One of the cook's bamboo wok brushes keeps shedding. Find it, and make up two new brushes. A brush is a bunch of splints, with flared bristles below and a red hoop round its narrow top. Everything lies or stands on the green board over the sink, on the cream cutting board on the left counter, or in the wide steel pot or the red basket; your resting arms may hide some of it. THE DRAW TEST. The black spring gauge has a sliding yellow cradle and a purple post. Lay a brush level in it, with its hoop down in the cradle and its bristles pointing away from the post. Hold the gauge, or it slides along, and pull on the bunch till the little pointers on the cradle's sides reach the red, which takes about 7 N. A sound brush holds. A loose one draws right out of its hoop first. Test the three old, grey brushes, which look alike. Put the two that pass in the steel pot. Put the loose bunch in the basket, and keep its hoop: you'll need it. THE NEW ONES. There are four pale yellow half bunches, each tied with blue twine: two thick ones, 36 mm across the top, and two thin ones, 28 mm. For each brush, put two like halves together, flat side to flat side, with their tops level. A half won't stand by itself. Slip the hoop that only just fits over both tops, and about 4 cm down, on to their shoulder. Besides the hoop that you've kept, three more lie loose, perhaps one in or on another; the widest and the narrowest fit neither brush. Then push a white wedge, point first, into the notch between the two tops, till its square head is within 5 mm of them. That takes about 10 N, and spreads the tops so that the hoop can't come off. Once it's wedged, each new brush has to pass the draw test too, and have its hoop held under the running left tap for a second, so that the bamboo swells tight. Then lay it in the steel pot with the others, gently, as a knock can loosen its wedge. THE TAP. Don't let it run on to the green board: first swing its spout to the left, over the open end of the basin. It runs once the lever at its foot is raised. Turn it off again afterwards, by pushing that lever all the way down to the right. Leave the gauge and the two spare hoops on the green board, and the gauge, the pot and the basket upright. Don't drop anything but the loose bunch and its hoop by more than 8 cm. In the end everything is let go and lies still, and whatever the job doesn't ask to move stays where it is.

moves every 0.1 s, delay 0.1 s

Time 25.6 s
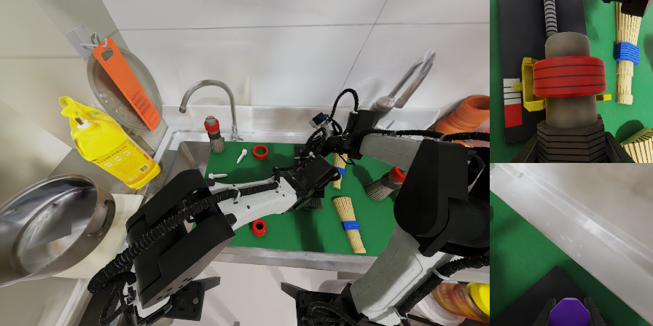C556 R563626359454564561580501560024 L555629313550574546587456477049

R499501498 L498502500
R499500498 L498502500
R499500498 L498502500
R499500498 L498502500
R499500498 L498501500
R499500498 L498501500
R499500498 L498501500
L498501500
L498501500
L498498493497500501490
L498496487494500501490
L498496487493500501490
L497496483493500501490
L496496479494500501490
L495497477494500501490
L493497478494500501490
L493498477494499502490
L493498477494499502490
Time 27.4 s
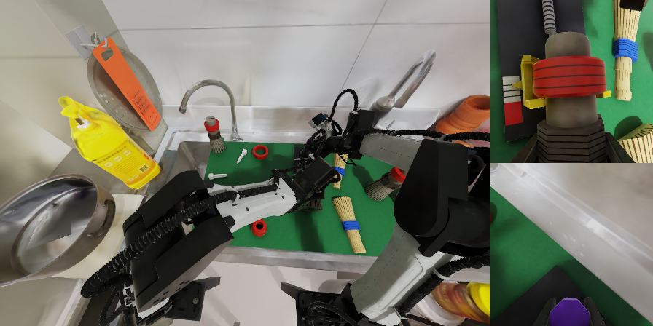C556 R562626359453565560579501561024 L555629312551573546586455476049

R501499501 L492498475494499502490
R501499501 L492499474494499502490
R501499502 L493498476494500503490
R501499502 L494498478494500503490
R501499501 L494498479494500503490
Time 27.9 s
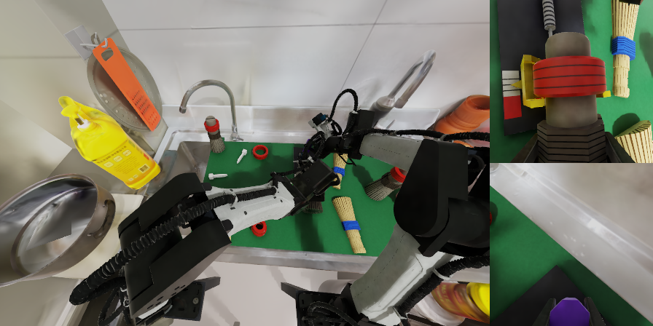C556 R562626359453565560579501561024 L555629311551572546586454477049

R501500501 L494498479494500503490
L494498478494500504490
L494498479494500503490
L494498480494501504490
L493498482494501504490
L494498482494501504490
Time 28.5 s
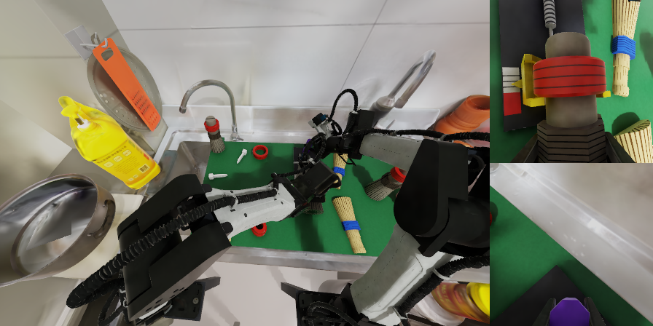C556 R562626359453565560579501561024 L555629310551572547586454478049

L494498482494501504490
L494499484495501504490
L494499485495502503490
L494499485496502503490
L495504481492505506490
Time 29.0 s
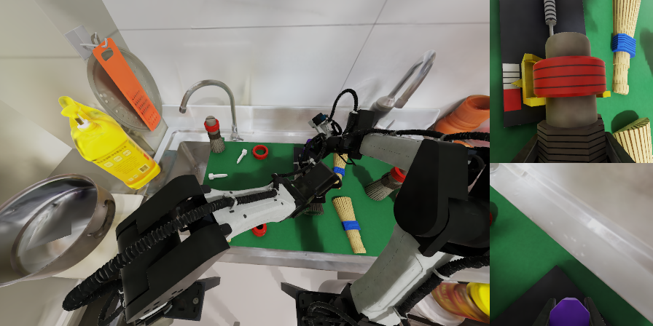C556 R562626359453565560579501561024 L555628309551573546586454479049

L496510477488508508490
L496511472487508508490
L496513469487509508490
L496515467487509508490
L496515465487509508490
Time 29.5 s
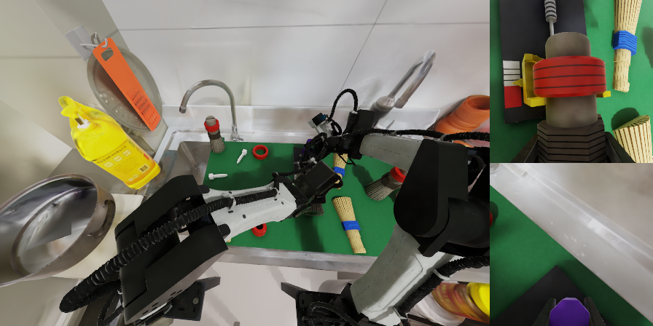C556 R562626359453565560579501561024 L554628309550574545587455479049

L495516463486510508490
L495517460486510508490
R502500501 L495518457485511509490
L494519455485511509490
L494519455485511509490
L495519456485511509490
L495519457485511508490
R502500501 L495519457485511508490
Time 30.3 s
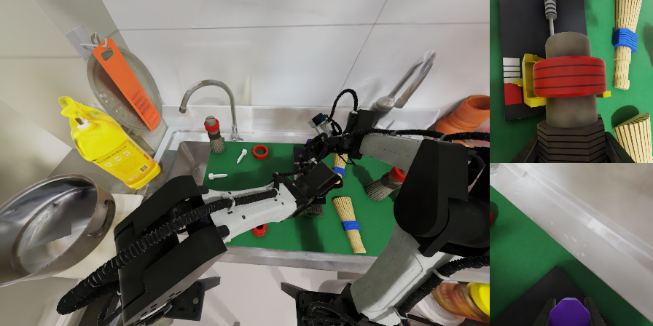C556 R562626359453565560579501561024 L554628308550575544587455479049

L495519457485511508490
L495519457485511508490
L495520457485511508490
L495519457485511508490
R502500501 L495519457485511508490
R502500501 L494521454485511509490
R502500501 L494522452484512509490
R502500501 L494522450484512509490
R502500501 L494524447483513510490
R502500501 L493525445483513510490
R502500501 L493525445483513510490
R502500501 L493525446483513510490
R502500501 L494525447483513510490
R502500501 L494525448483513510490
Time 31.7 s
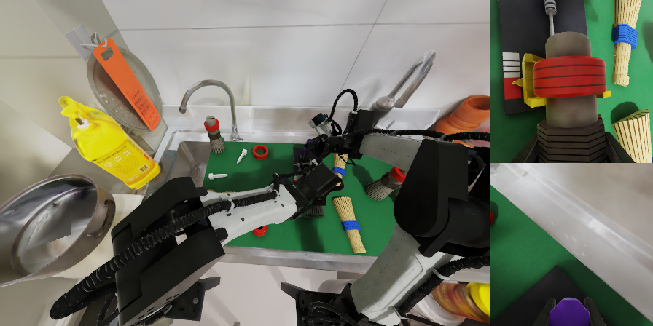C556 R562626359453565560579501561024 L554628307550575544587455480049

R502500501 L494525448483513510490
R502500501 L494525448483513510490
R502500501 L494525448483513510490
R502500501 L494525448483513510490
R502500501 L494525448483513510490
R502500501 L495520462486511508490
R502500501 L496514476489508507490
R502500501 L497513481490507506490
R502500501 L498509490492506505490
R502500502 L499506497494505504490
R503500502 L500504502495504504490
R504500503 L502503505497503503490
R503500503 L502503505497503503490
R504500503 L502502507498502503490
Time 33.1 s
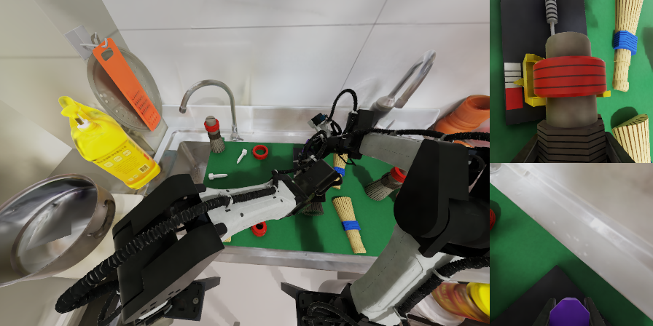C556 R562626358452565559579502561024 L554627309550575544587454480049

R504500503 L503502508498502502490
R503500503 L502501509499502502490
R503500503 L503501510
R503500503 L504500511
R503500503 L504500511499502501490
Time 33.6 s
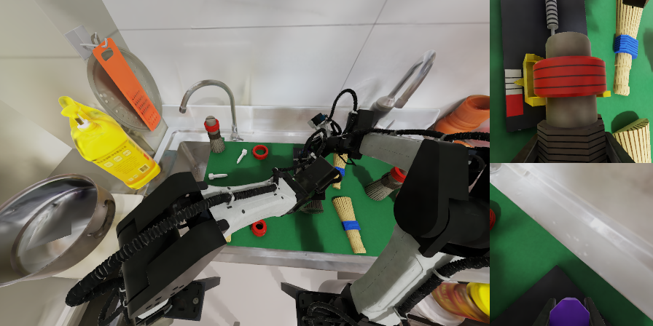C556 R562626358452565559579502561024 L554627310549575544587455480049

R503500503 L504501509
R503500503 L503501507
R503500502 L503501507
R502500502 L503501507
R502500503 L503501507
R501500502 L503501507
R501500502 L503500505
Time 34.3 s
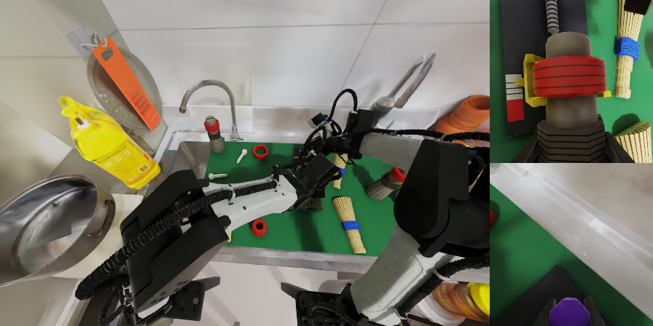C556 R562626358453565559579502561024 L554627312549576543587455480049

L502500504
L502499503
L501499503
L501498503
L501498502
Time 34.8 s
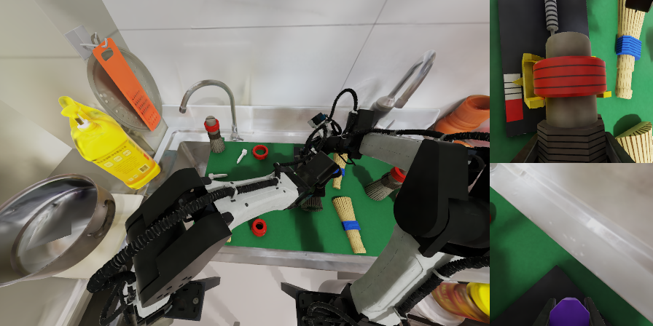C556 R562626359454565560580501560024 L555628312549577541587456479049

L501498502
L501498502
L501498502
L501498502
L501498501
L501498501
L502498501
L502499501
L502498501
L502498501
L502498501
L501499501
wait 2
R499500499500500500535
R499501499500500500535
R500500499500500500529
R500501498
hold
R499501498
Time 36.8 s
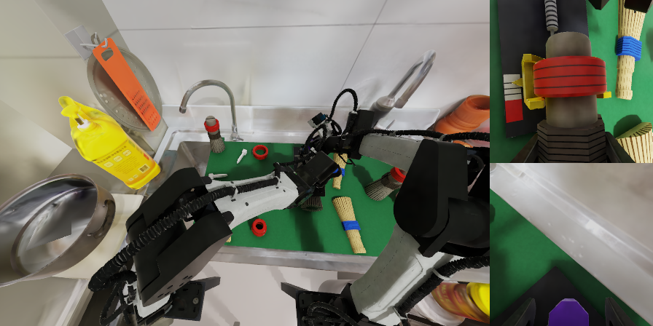C556 R562626359454564561580500560058 L555628312549577541587456479049

hold
R502492496 L499492501
R505484494 L497485502500499499490
R507473490 L494474503501497498490
R511461487 L491464504501496498490
R518449490506506495500 L483445505502493497490
R522439495513511490500 L476426506502491495490
R525442490516519487500 L466404506504488492490
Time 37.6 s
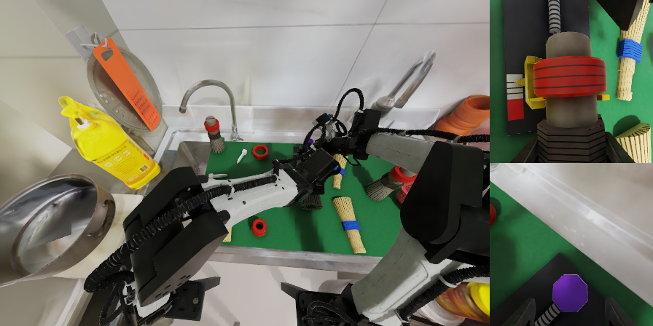C556 R564625356454567558581504559058 L554627313548578540588456481049

R531453485515527486500 L460392506505486491490
R536462480515534487500 L452393501505485491490
R540463480517538488500 L446401496504485492490
R541463478520541489500 L438412489503485494490
R540461478522542490500 L434420485502485495490
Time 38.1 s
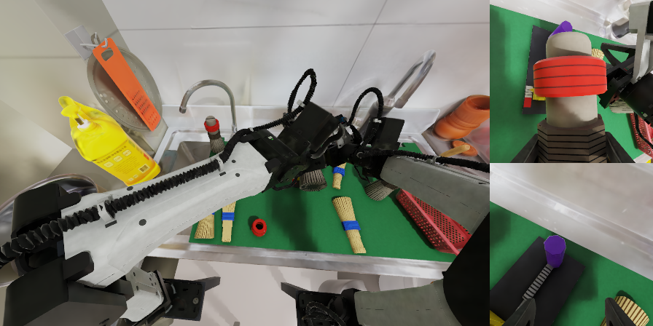C556 R574615343485563576594486531058 L541591315551569551583445492049

R535463476523542492500 L432426481502485495490
R534464475524542493500 L432429478502485494490
R533467472525542494500 L429433475503485494490
R533468470526542495500 L426436472503484494490
R534468471528542495500 L419442470503484494490
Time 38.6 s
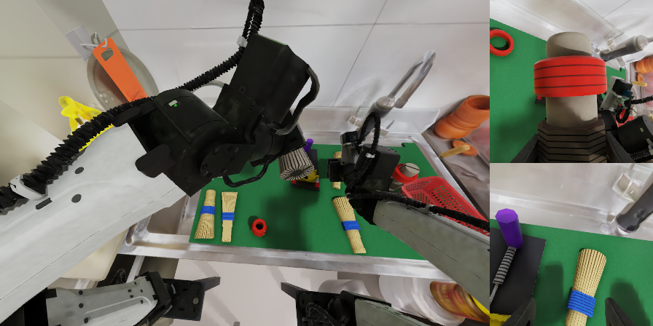C556 R582614329524552582596476487058 L520565309549564560578437503049

R535467472529541495500 L415447468503483495490
R535466474530540495500 L410456467503482497490
R534467474531539496500 L409463466503481498490
R532471475530537496500 L406474466503480501490
R529478475527535496500 L404482466503479504490
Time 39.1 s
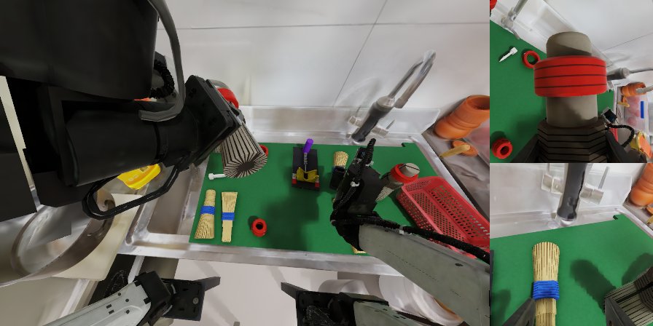C556 R589613319556534576583478449058 L494547300543557570571431514049

R526481474526533496500 L404492468502477509490
R523481473526532496500 L405499469501477514490
R521483470526531497500 L407509475497476521490
R519485467526531497500 L408516480493476526490
R519487473523526498500 L413521488487480529490
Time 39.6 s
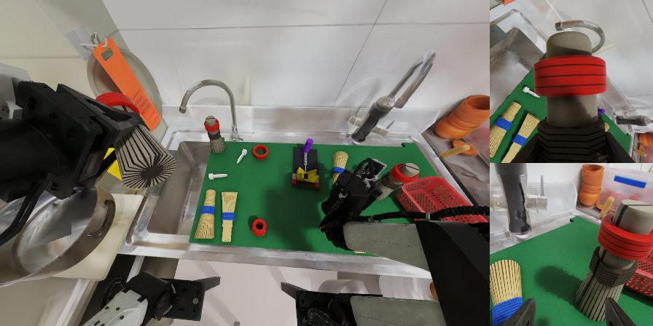C556 R597614310581516556558490419058 L453543292507558581566437540049

R519491480520520499500 L417524493483484530490
R522493490513514499500 L421526495480489526490
R526496497507509499500 L425530499477492523490
R524495498504508499500 L425533495477495518490
R517493502504506499500 L427534491478497514490
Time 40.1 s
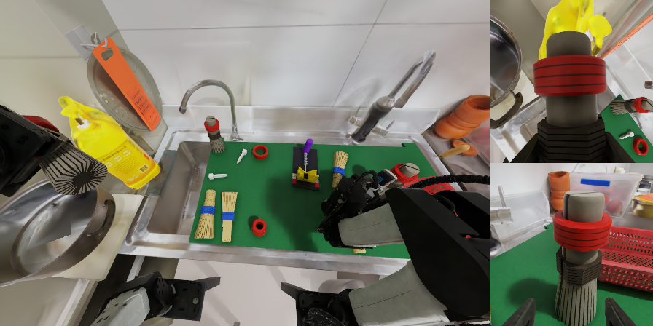C556 R604616305590509543543499410058 L416552291464571561562469572049

R508492504504504499500 L426533488482498510490
R506492503503503499500 L428529488485499508490
R505492502503503499500 L430534489489501505490
R505492502503503499500 L431539490492502502490
R504492502503503499500 L435547497497503499490
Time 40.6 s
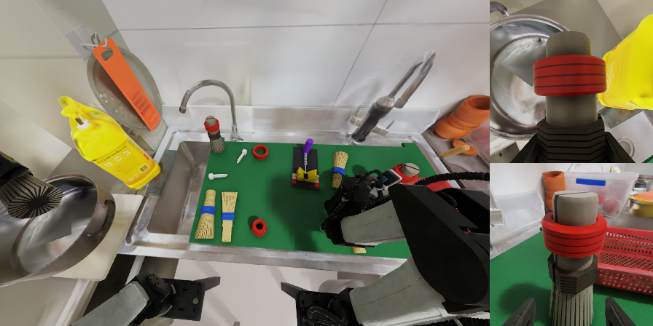C556 R606616305591509541542499409058 L384567284454581535551492585049

R504492502503503499500 L438550506502504498490
R504493501502503499500 L449556523509506496490
R503495499 L456559534513507495490
R502497498 L466562535515506495490
R501498498 L471562531515505495490
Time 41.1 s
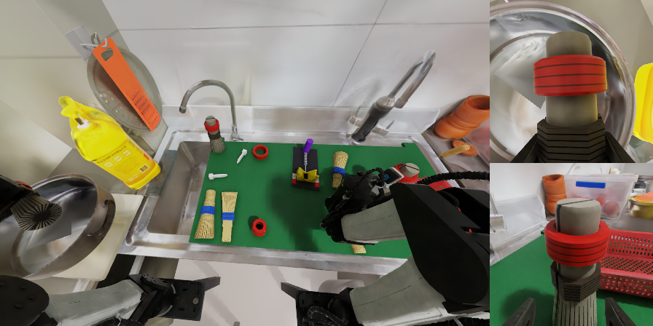C556 R607615306591508541541501409058 L362593285464586535549485586049

R501498498 L488556516509503496490
R501498498 L501548505504502496490
L507526502503501498490
L505509502503501500490
L501500504503501501490
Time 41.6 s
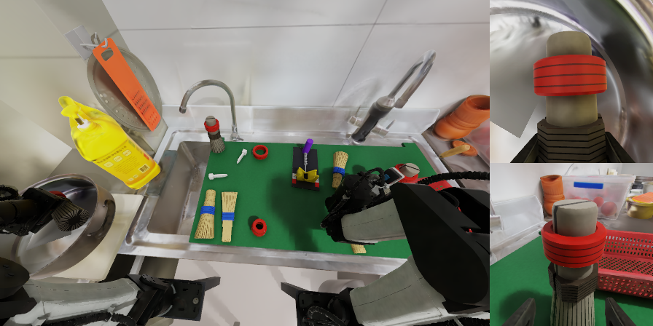C556 R607615306591508540540501408058 L358615288472587540548477585049

L503500503
L505501501
L505501501
L505502500
L505501500
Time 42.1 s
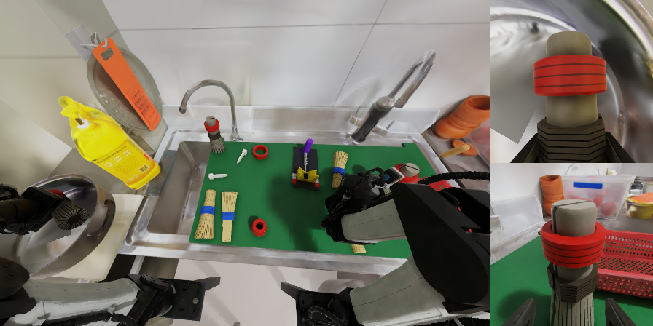C556 R607615305592508540540501408058 L358615289471586541549476584049

L503499500
L501497500
L500496500
L500496500
L500496500
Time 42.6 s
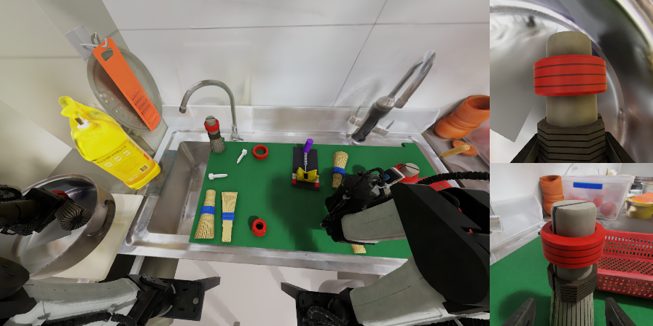C556 R607614305592508540540501408058 L359616289472587542549475584049

L500496500
L500496500
L500496500
L500497500
L500498500
hold
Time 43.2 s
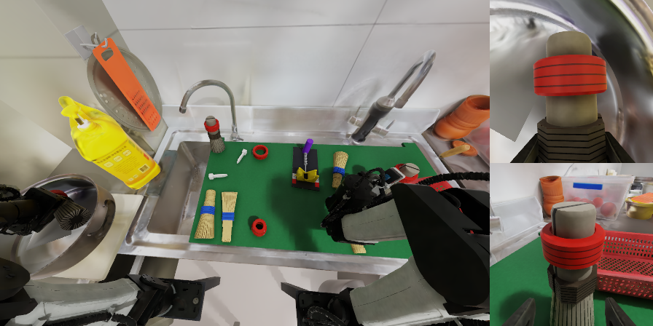C556 R607614305592508540540501408058 L359615289472586542549475584049

hold
hold
R506502502500500501514 L501505502
R513503504500500501514 L503510503
R518504507500499502507 L504514505
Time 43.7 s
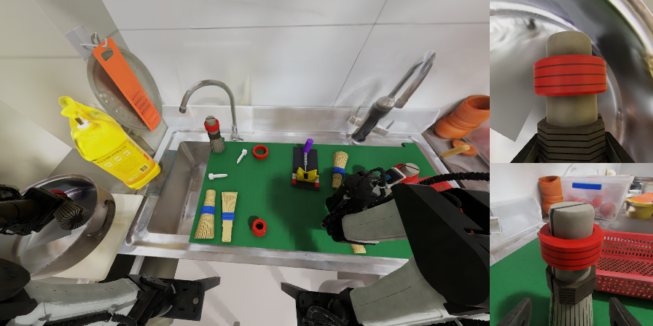C556 R609614305592508538538501408068 L359615289471586542549475584049

R518505512 L505517506
R516508515499496502500 L503516507
R513511515498496502500 L503516509
R509514514496496502500 L501513507
R506516512495496502500 L500513506
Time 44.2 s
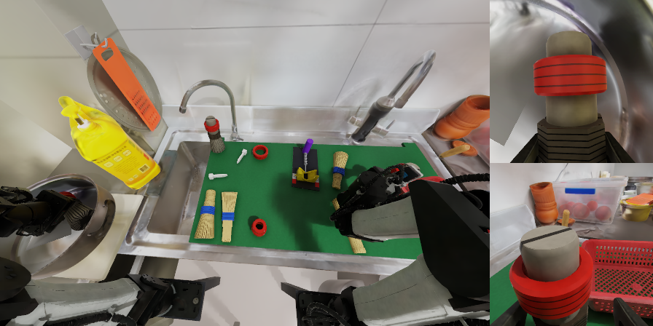C556 R617612306593506536536506407072 L361620290472586543548474584049

R505516510495496502500 L500513505
R505516510495496502500 L501515505
R504516509495497502500 L501515504
R502515508495497502500 L500516503
R499515508494497501500 L499518502
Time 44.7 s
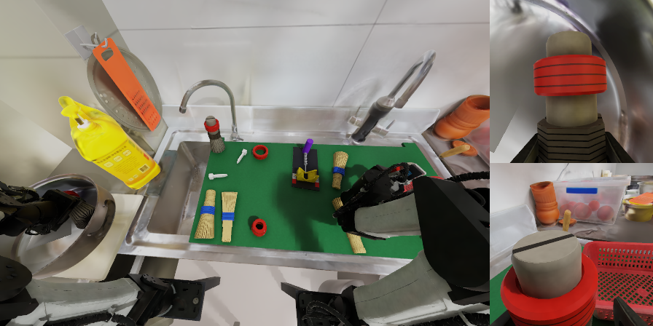C556 R619612307593506537536506407072 L361622291471585544548473583049

R499516507494497501500 L500519501
R499515507495497501500 L500518501
R499514507496497502500 L500517501497500499490
R499510506497497501500 L500515501497500499490
R499505503 L500516501497500499490
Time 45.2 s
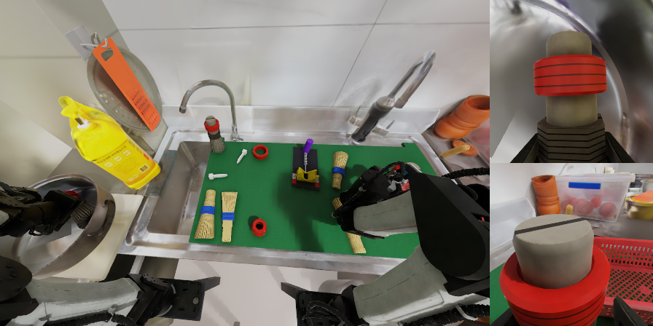C556 R619615309592508538538503408072 L361623292470584545549473583049

R499504502 L501515501496500498490
L501515501496500498490
L501513500497500498490
L500509499
L499503499
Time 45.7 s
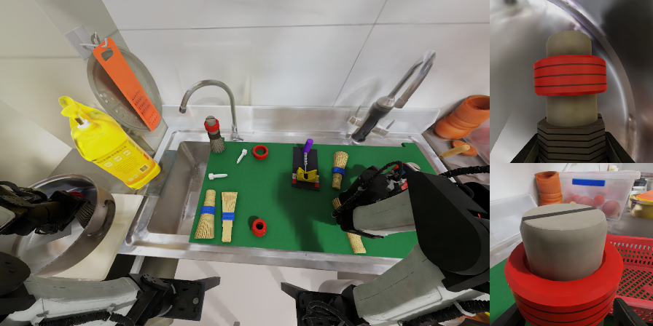C556 R619616309591509539539502408072 L362626292471585543549474583049

hold
hold
R500499500500501500460
R500499499500501500460
R500499499500501500460
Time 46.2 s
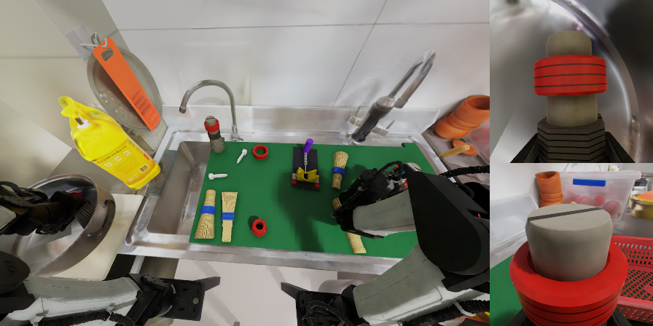C556 R619616310591509540540502408053 L361626292471586543548475584049

R500500499500500500460
R500500499500500500460
hold
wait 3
L500500500500500500514
L500500500500500500514
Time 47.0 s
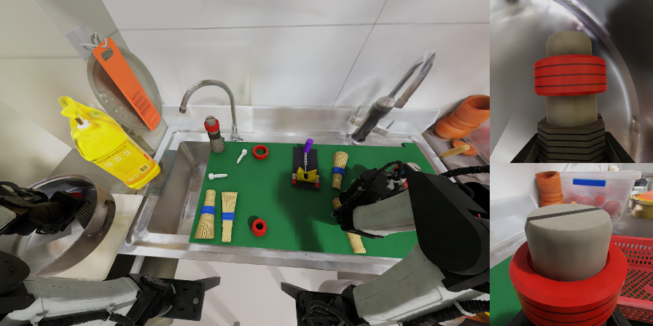C556 R619616310591510540540502408053 L361627292471586543548475584049

L500500500500500500513
hold
L502501499
L502501499
R498494500500501500490 L504491495
R495488499 L507481492500501498500
R489476502 L511462486501502497500
R484465504 L516441483502503497500
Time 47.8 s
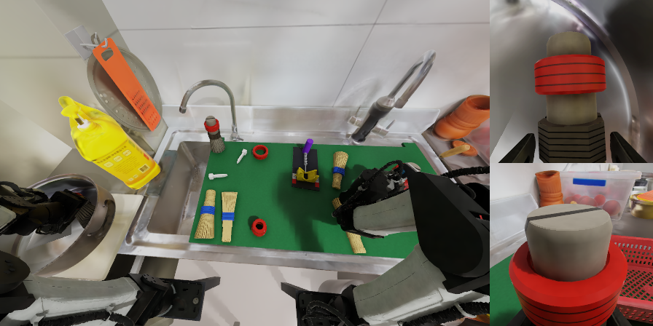C556 R619616309591510539540500408053 L362626291472586542548475584062

R478461514500496501490 L527421480504507497500
R477463522498492502490 L542415477506511495500
R476471525494489504490 L562424475505514491500
R473477527490486506490 L575436473504516488500
R469480524488484508490 L585452483501517487500
